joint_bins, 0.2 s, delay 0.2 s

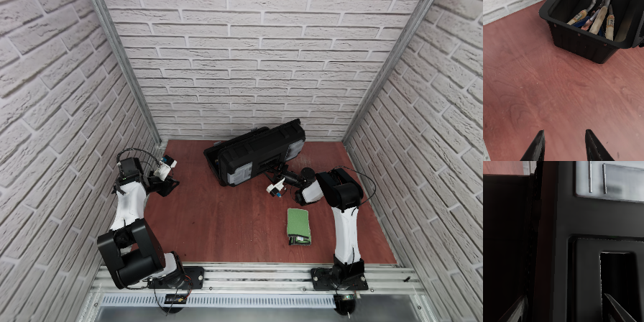R joints 15 130 54 87 -52 -88, 433 -52 145, 39 92 12, -16 -6 99, 70. L joints 27 78 58 -40 38 49, 333 356 178, 61 -38 -69, -53 -85 -1, 39. Camera -129 75 878, 64 -1 -77, 0 -100 2

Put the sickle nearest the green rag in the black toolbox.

128 128 128 128 128 128 101 131 128 128 126 129 131 108
